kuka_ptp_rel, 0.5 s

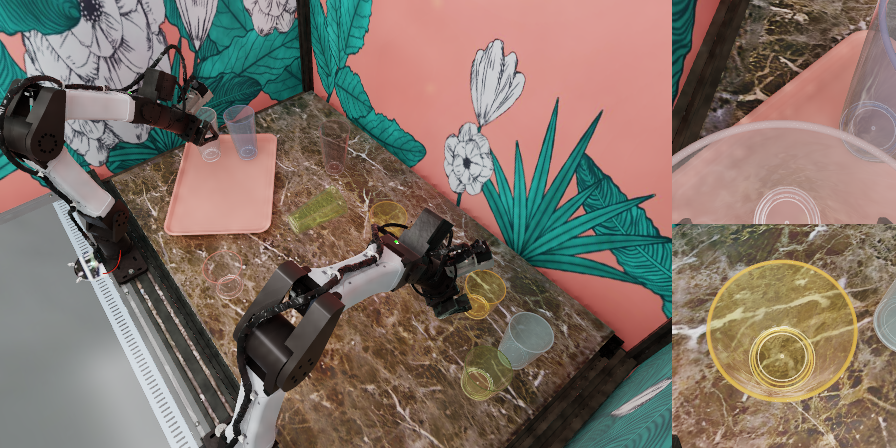R joints 9 111 81 -21 25 27, 505 -298 111, 62 -33 -71, -46 -89 1, 91. L joints 31 79 43 -11 11 12, 333 463 101, 67 18 -73, 25 -97 -1, 80. Camera 39 -508 873, 38 50 -78, 79 -61 0

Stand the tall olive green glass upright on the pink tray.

R: PTP_REL {A1 0.00, A2 0.00, A3 0.00, A4 0.00, A5 0.00, A6 -0.12}
R: GRIP(92.0)
L: PTP_REL {A1 0.26, A2 -0.19, A3 0.21, A4 -0.43, A5 0.42, A6 -0.06}
L: GRIP(92.0)
